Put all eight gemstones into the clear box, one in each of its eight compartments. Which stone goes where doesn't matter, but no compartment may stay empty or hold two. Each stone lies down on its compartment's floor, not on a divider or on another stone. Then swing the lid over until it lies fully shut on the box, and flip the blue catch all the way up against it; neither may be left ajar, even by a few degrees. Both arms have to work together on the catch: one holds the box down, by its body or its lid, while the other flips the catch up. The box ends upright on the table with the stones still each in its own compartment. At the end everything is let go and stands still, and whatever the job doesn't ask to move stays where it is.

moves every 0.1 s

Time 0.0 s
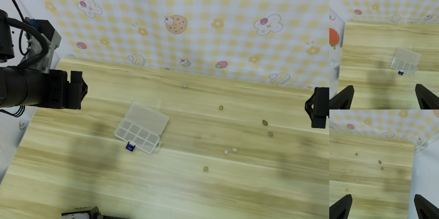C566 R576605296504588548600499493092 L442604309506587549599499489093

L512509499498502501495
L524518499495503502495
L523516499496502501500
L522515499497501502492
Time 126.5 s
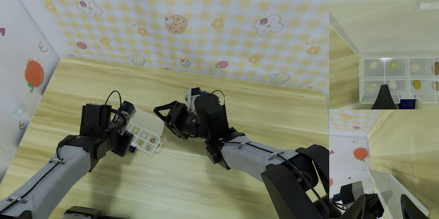C566 R487659316419540543536592482053 L460676306521589541589500454001

R491489482
R492495479497501499500
R493503476496502498500
R495509474495502498500
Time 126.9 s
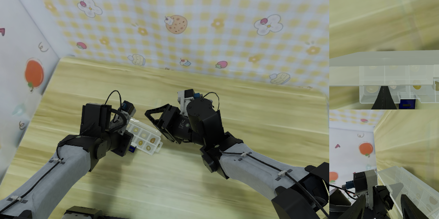C566 R481653310418538543535592484053 L460676306521589541589500454001

R499513481495502498500 L501499500500501500516
R504512490496502498500 L501499500500501500516
R506511496497502498500 L500498502501500500511
R506510496497502498500 L498497503
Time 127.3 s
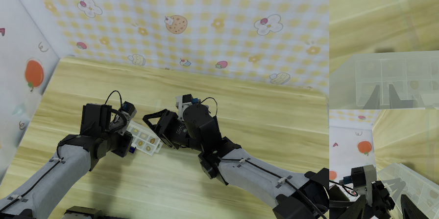C566 R481653308419539543535592483053 L461677305523589539589498454016

R505510495497501498500 L498498503
R505510495498501498500 L498498503
R506511495498500498488 L499488506506500501500
R506512497499500499488 L500478509511500500500
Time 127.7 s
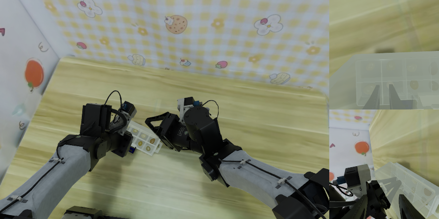C566 R482656307420541543536591481044 L461676306523588541589498454016

R505510498500500500480 L501471500509500500500
R505512499499500499486 L503472488504500501500
R506516499498500499480 L505480477498500502500
R506517500498500499486 L506483476497499502500
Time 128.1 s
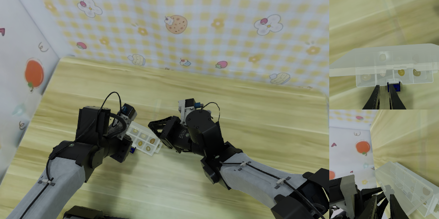C566 R482656306419539544535592483018 L463669299523589540587499451016

R508521500498500498479 L503497483
R508524500497500497485 L500510490502497500500
R507521499497499497500 L498514493501497500500
R504517499497499498500 L496522488498497501534
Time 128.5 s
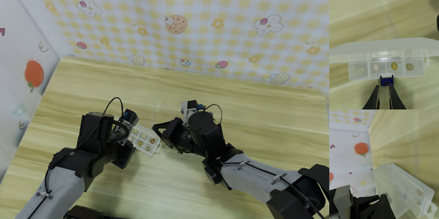C566 R484658307420539545535592482000 L464669296524588541587499451025

R503514499498499498500 L497521490499497501534
R502514499498498498500 L497522489499498501516
R503514499498498498500 L496519490
R502514499498498498500 L497517493
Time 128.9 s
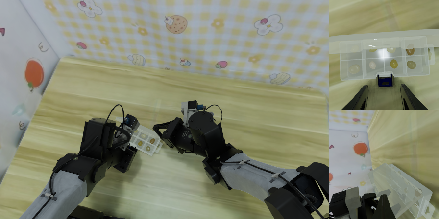C566 R484660307420540544536592481000 L464674295524588541587499451049

R502510499 L498515494
R501505498 L498517493498498501500
R500502499 L497516493498498502500
L498515495498498502493
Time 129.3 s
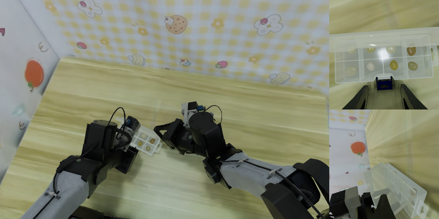C566 R485662306420541543537591481000 L465676295524588542587500451048

L499514498498498501493
L498513497498497501500
L497512495497497501500
L497509494498498501500
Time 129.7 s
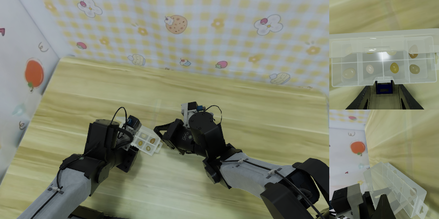C566 R485662306420541543537591481000 L465678296524588542587499451043

L497509494498498501500
L497508495
L497508495
L497507495
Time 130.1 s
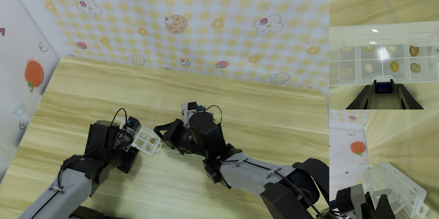C566 R485662306420541543537591481000 L465679295523588541588499452043

L498504497
L499502499
L499502498
L499502498
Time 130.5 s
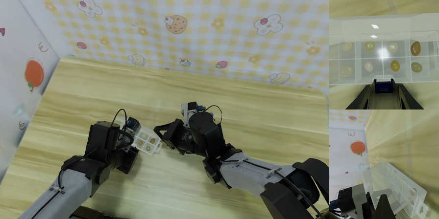C566 R485662306420541543537591481000 L465679295523588541588499453043

L499502498
L499502498
L499502498
L499502498
L499501498
L499501498
L500501498
L499501498
L498502498
L498502498
L499502498
L500501498
L500501498
L499502498
L499501498
L500501498
L500501498
hold
R493504499499500499509 L499501499500500501495
R485508497498500497500 L499501500500500501495
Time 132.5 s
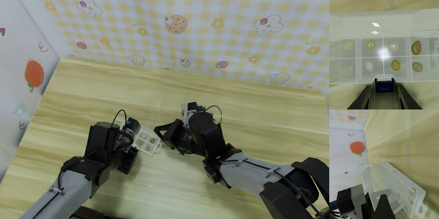C566 R484663306420543542538590480000 L464679295522588542588500453040

R480510495497501496500 L500501500500500500495
R476507493498501495500 L500501500499500500495
R478506494498501494500 L500501499499500500495
R480507494498502494500 L500500500499500500495
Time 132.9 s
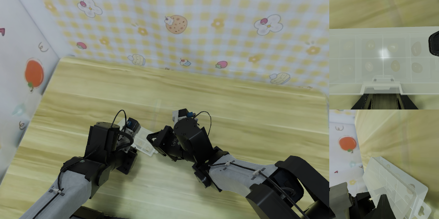C566 R478668301422550539544587477000 L464679295522588542588500453034

R485510496498502495500 L500499501500500500495
R489512496498502495500 L501499501500500500495
R493514496499502496500 L501499501500500500495
R494513496500502497500 L501499502500500500495
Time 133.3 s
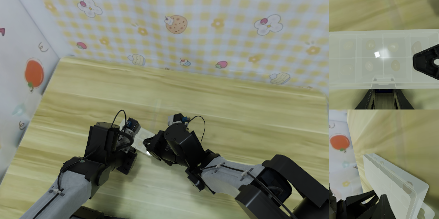C566 R475672299425553539547585476000 L464679295522588542588500453027

R496512496 L500499502501500500495
R499511496498501497500 L500498502501500500495
R501511496497501497500 L500499501500500500495
R501511496497500497500 L501495502502500499495
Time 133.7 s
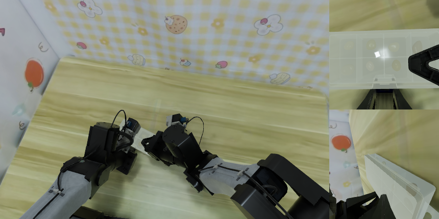C566 R474672299425552541546585476000 L464679295522588542588500453025

R501511495497500497500 L502491504505500499495
R501511495497500497500 L502489504505500498509
R501511496497500497500 L502490504505500499500
R502511497498501497500 L503487506506501498500
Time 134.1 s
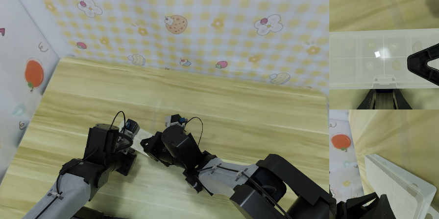C566 R473672299424552540546585476000 L464679294522588542589500454025

R503510498498501497500 L504485508507501498500
R504510498498501497500 L505482509509501497500
R505509499498501497500 L506480511509501497500
R506509500498501497500 L506480512509502497500
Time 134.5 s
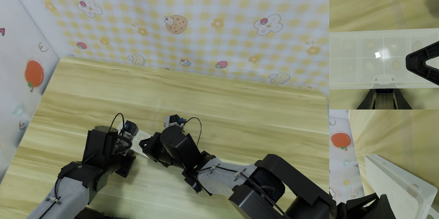C566 R473671298424552539546585477000 L463679293521588543589501455025

R506509501499502497500 L507480513509502497500
R506509501499502497500 L507481513509502497500
R507509501499502497500 L508481514508502497500
R507509501499502497500 L508481514508502497500
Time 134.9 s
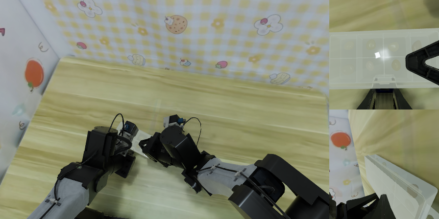C566 R472671298424552539546585477000 L463679293521588544589501455025

R507509501499502497500 L508481514508502497500
R507509501499502497500 L508481513508502497500
R507509501499502497500 L508482513507502497500
R508510500498502497500 L508484512506502496500
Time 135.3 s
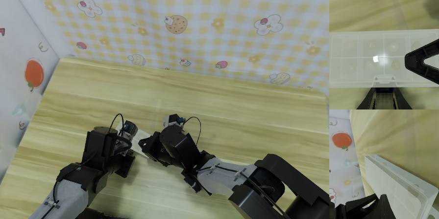C566 R472671299424551539546586477000 L462678293520587545589503455025

R508511499498502496500 L508486511505503496500
R508511499498502496500 L508486511505502496500
R508511499498502497500 L508487510505502496500
R508512498498501497500 L507488509504502496500
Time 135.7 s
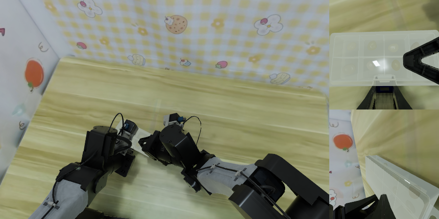C566 R472670300424551541545586477000 L463677294520586547589504454025

R508513496497501496500 L507490507503502497500
R507514494496500496500 L506493505502501497500
R507515492496499496500 L505495504502501497500
R504508493498499498500 L494512492495498502500
